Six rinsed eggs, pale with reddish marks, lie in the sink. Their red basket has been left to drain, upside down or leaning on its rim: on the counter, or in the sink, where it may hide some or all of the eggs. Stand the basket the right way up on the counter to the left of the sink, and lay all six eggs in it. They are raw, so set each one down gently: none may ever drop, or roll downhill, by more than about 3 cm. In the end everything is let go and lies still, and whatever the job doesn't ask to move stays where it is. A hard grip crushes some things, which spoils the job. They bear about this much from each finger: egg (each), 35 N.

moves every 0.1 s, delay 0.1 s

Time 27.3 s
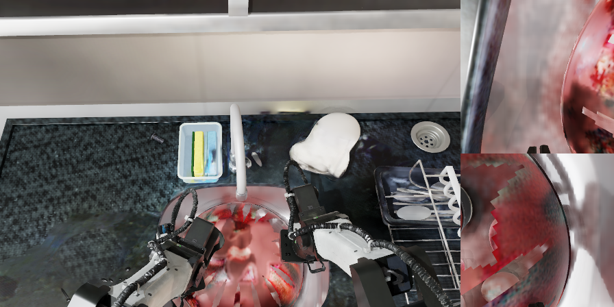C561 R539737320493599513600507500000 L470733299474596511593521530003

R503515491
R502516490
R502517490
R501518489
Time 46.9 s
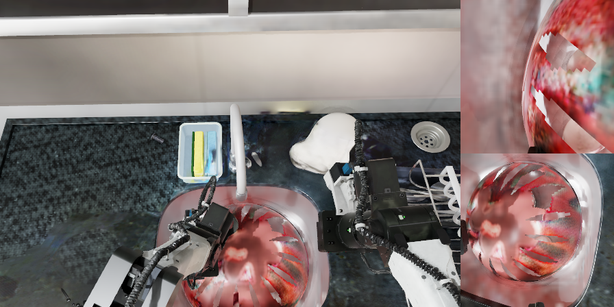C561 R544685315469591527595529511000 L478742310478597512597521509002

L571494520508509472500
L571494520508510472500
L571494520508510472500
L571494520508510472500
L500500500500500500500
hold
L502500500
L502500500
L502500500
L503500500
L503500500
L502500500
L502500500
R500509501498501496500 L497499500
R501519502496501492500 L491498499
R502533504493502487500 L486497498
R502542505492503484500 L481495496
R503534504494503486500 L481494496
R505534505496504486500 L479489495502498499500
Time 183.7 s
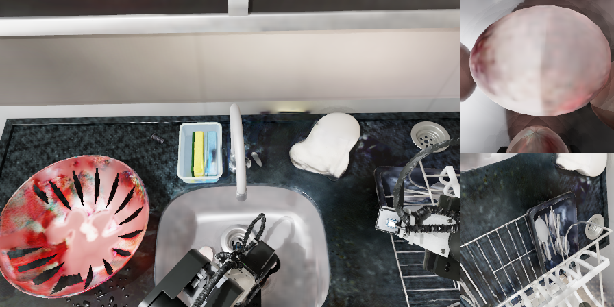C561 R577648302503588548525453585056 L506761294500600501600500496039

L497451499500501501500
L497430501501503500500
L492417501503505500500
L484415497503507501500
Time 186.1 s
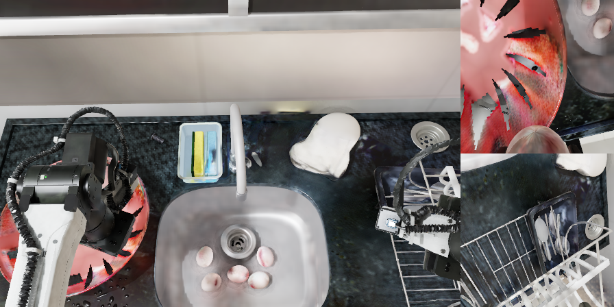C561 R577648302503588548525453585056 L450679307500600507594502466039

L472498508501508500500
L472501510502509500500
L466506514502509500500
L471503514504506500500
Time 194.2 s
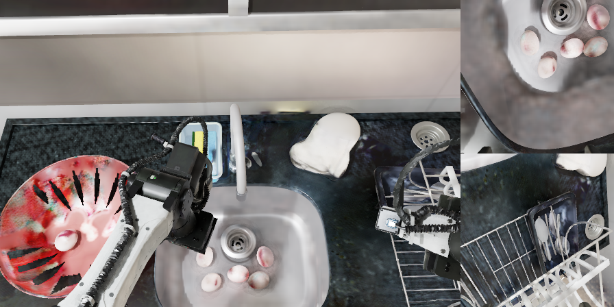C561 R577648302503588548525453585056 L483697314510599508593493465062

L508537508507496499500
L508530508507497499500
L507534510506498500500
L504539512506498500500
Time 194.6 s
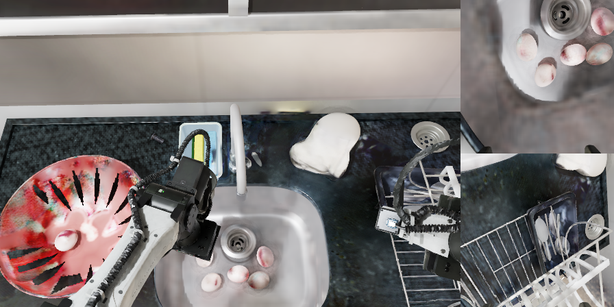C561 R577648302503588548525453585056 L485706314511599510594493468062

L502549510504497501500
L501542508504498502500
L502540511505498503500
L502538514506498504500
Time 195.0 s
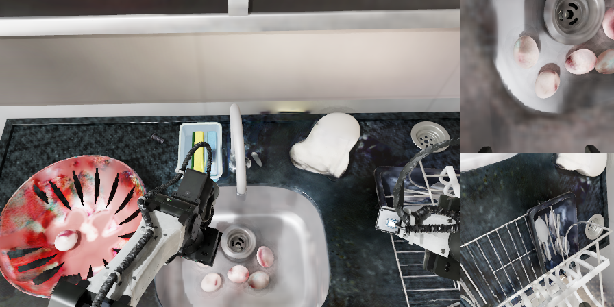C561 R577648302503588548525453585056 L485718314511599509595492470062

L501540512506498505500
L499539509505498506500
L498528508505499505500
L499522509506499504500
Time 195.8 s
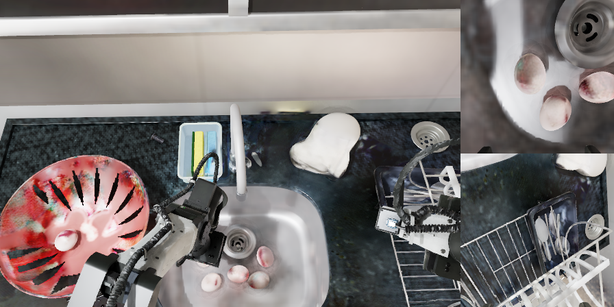C561 R577648302503588548525453585056 L486733317506599511596497471062

L498517504504499505500
L498517503504499505500
L497518502503500505500
L497514502503500504500
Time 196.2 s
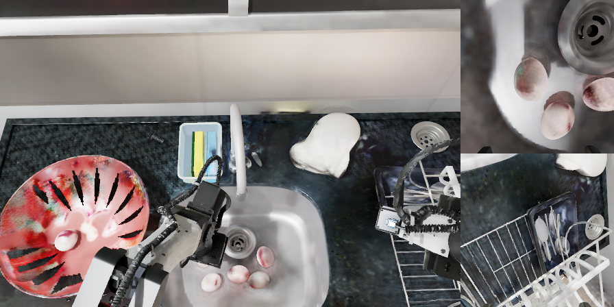C561 R577648302503588548525453585056 L487736318504599511596499472062

L497511502503500504500
L497509502504500503500
L497508502504500503500
L497508501503499503500
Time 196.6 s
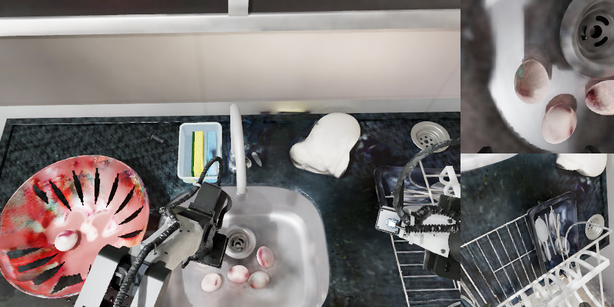C561 R577648302503588548525453585056 L487737318503599512596500472062

L497508500503500503500
L497507500502500503500
L498505500
L499503501
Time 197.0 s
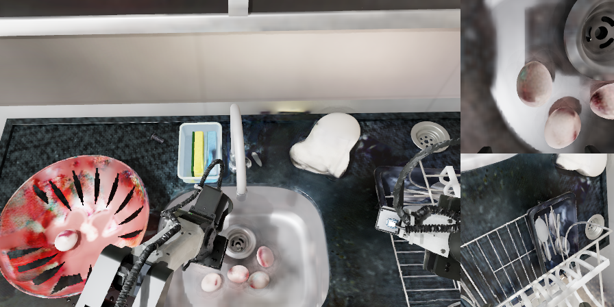C561 R577648302503588548525453585056 L486739318501599513596503472062

hold
hold
hold
hold
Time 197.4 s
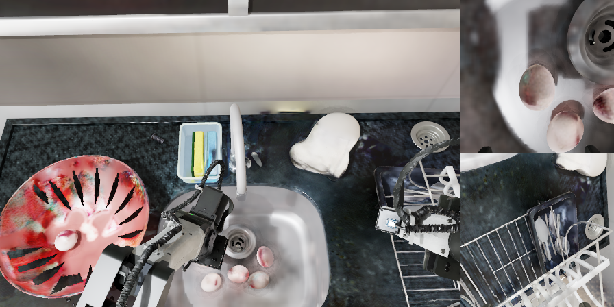C561 R577648302503588548525453585056 L486739319500599515596504472062

hold
L500514501
L500528504
L501540506
L501543509
L502528512503500498500
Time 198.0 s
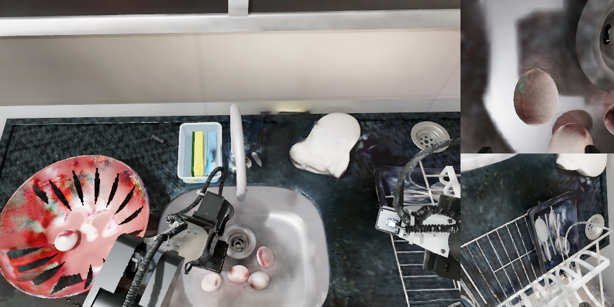C561 R577648302503588548525453585056 L486747318499599512596504472062

L503521515504500498500
L504516517505500497500
L503516516504500498500
L503515516503500498500
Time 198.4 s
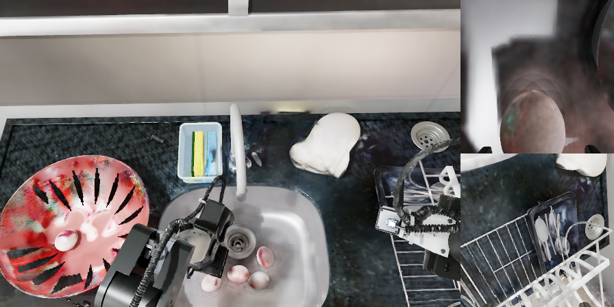C561 R577648302503588548525453585056 L486759318499599511596504472062

L504506517504500498495
L504498518505500497495
L503493516504500498493
L502494514503500498493
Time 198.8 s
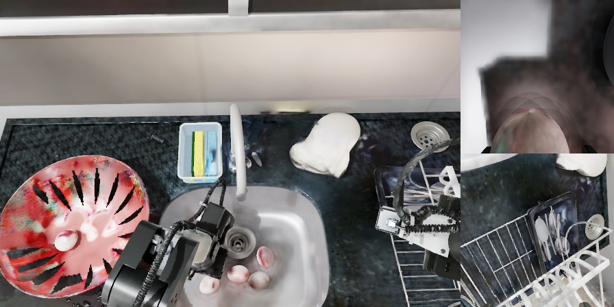C561 R577648302503588548525453585056 L486763318499599511596504472057

L502494512503500498493
L502494513503500498493
L502494512503500498493
L503494512503500498493
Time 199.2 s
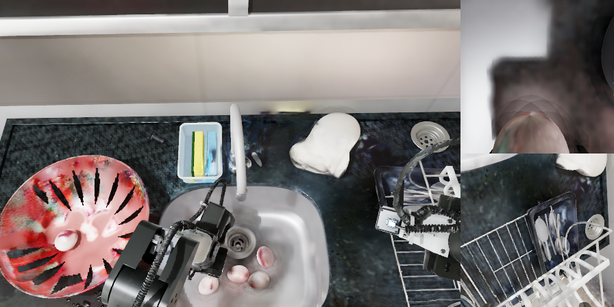C561 R577648302503588548525453585056 L486763318499599512596504472046

L502494511502500498493
L503494511502501498493
L502495509502500499493
L500497504501500499495
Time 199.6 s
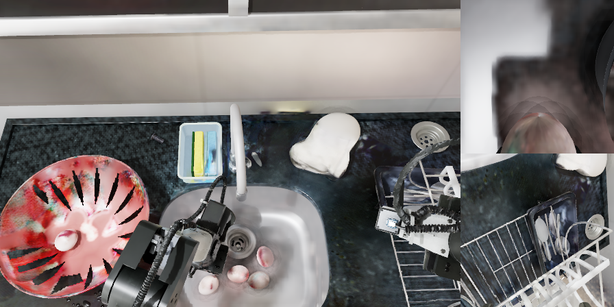C561 R577648302503588548525453585056 L487762321500599514596504472039

L499498501500500500495
L499484499500501500506
L500470498
L501448497500500498500
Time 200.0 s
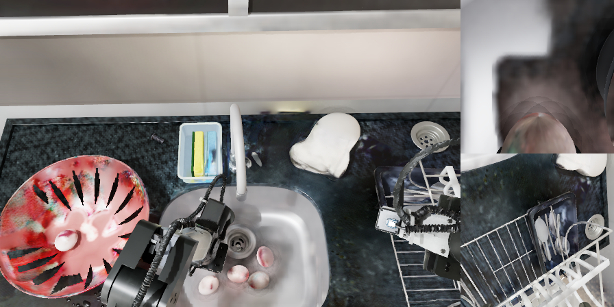C561 R577648302503588548525453585056 L487761321500599514596504472039

L500429496501499496500
L499419497501498495500
L497421494498498495500
L496428493496497496500
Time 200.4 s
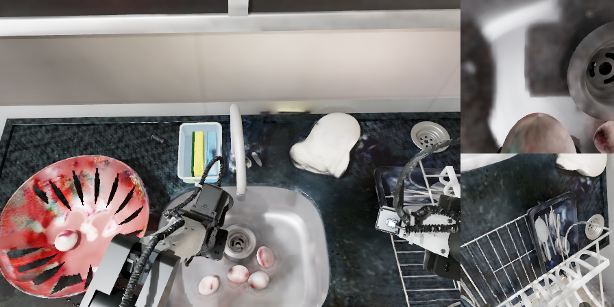C561 R577648302503588548525453585056 L487741325504598520596502473039

L497430497496497496500
L497427502497497497500
L496424504498496497500
L491423504499496498500
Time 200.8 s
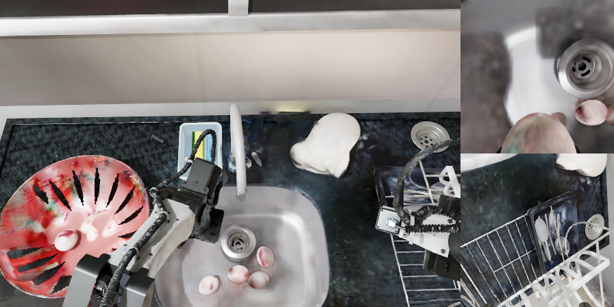C561 R577648302503588548525453585056 L487720329507597521597498476039

L487424501500496498500
L478426497500496499500
L473427495500496499500
L464431492500497500500
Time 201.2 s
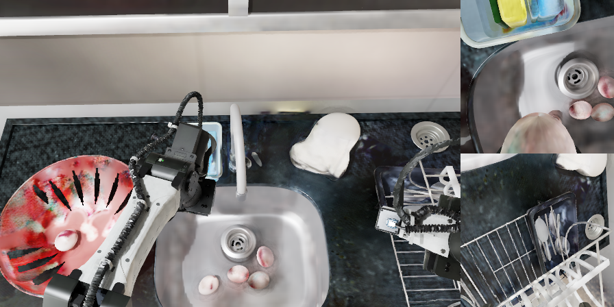C561 R577648302503588548525453585056 L483699336508596526598497481039

L458435490501498500500
L455451486500498500500
L456464485
L459474485499500500500
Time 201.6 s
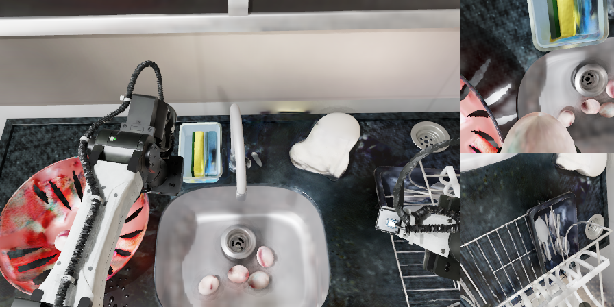C561 R577648302503588548525453585056 L468683338506596529599498487039

L476481488
L477485490
L474488492502502499500
L466490493502501499500
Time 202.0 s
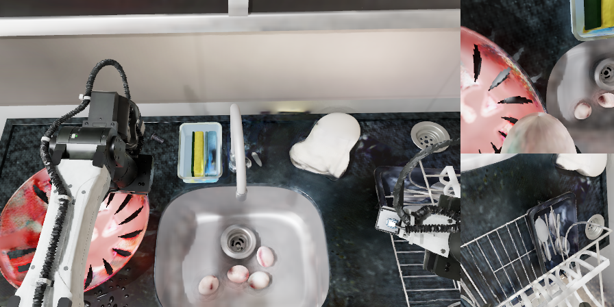C561 R577648302503588548525453585056 L456681336504596527599498489039

L473490492
L474496491501501500500
L476502491500502500500
L471508491500501500500
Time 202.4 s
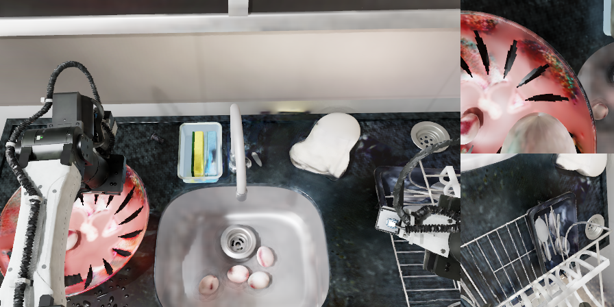C561 R577648302503588548525453585056 L444682336503596526600499493039

L477505493
L476508496
L476510499503502500500
L471515499502501500500
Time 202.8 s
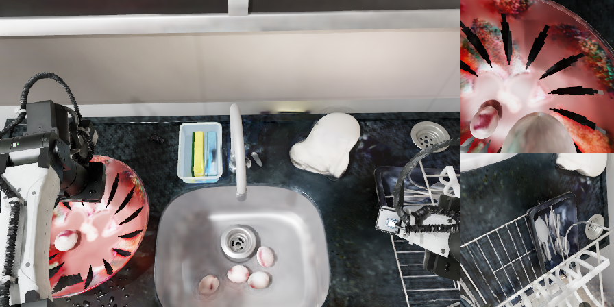C561 R577648302503588548525453585056 L434686333502597524600499494039

L477510500
L477515501
L480521501501501499500
L480526500
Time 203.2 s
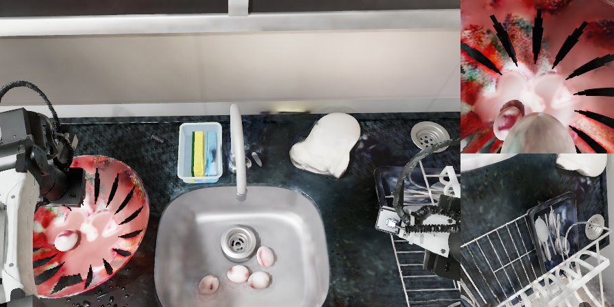C561 R577648302503588548525453585056 L425687332500597525600501497039

L480526501
L488520502
L495519503500502499500
L499519503
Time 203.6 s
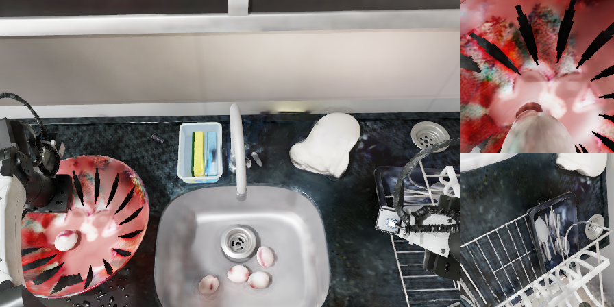C561 R577648302503588548525453585056 L417693332500597525600501498039

L499520502500501499500
L498520501
L498518501
L498517501499500499500
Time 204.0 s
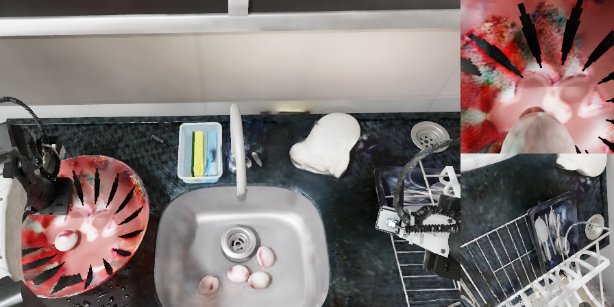C561 R577648302503588548525453585056 L416697332499597525600501497039

L498517501
L499518500
L500515499
L501513499
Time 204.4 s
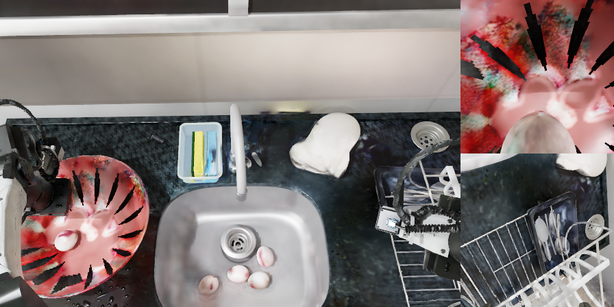C561 R577648302503588548525453585056 L415699332499597525600501498039

L502510500
L502510499
L502510499
L502510499
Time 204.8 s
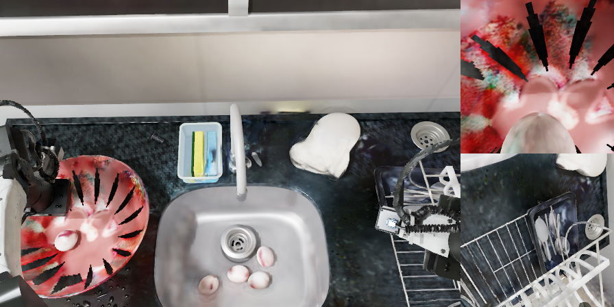C561 R577648302503588548525453585056 L415699332499597525600501498039

L502509499
L502506500
L501502500
hold
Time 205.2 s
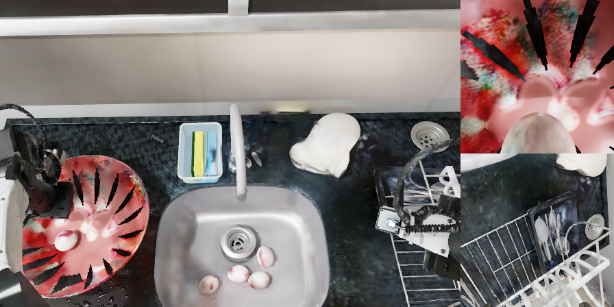C561 R577648302503588548525453585056 L415702332500597524600501498039

hold
hold
hold
L503510502
L506520505
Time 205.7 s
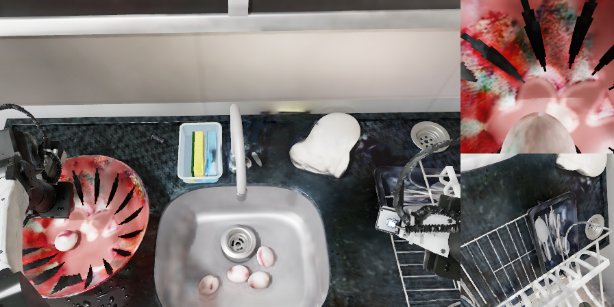C561 R577648302503588548525453585056 L415702332500597524600500497039

L507528506
L507530508
L505520508
L505515509
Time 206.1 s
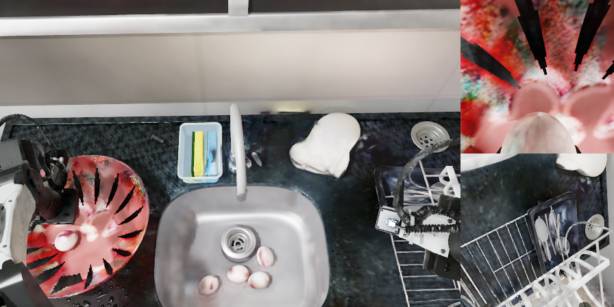C561 R577648302503588548525453585056 L415711331501598522600499497039

L504512509503499501500
L504512507
L505513505
L505511505
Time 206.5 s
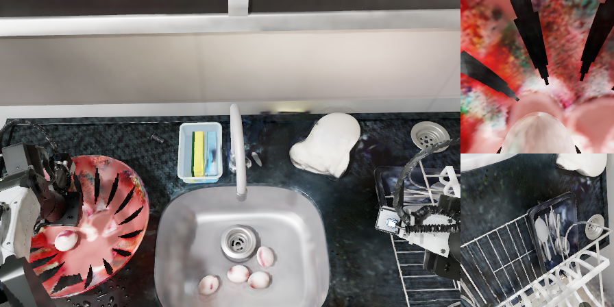C561 R577648302503588548525453585056 L415714332501597524600500497039

L505510505
L505508505
L505508504
L506509503
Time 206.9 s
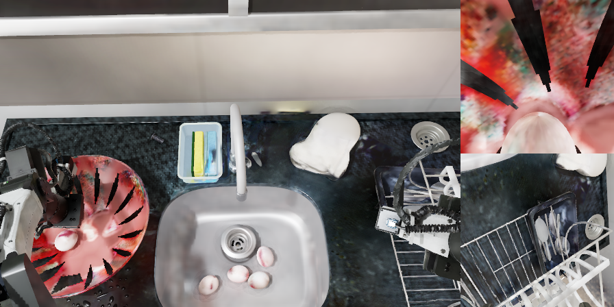C561 R577648302503588548525453585056 L415718333500597524600500497039

L506510503
L506508503
L505505504
L505502504
